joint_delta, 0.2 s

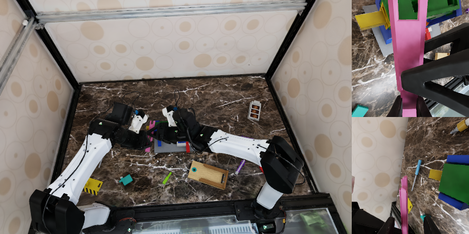R joints 50 99 66 4 -18 62, 289 113 186, 30 84 -46, 15 -51 -84, 34. L joints -21 77 67 -60 24 -9, 247 137 182, 15 -50 -85, -31 -84 44, 18. Camera -113 46 927, 54 -4 -84, -7 -100 0

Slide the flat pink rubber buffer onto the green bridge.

R499503506505501501496 L500500500500500500483
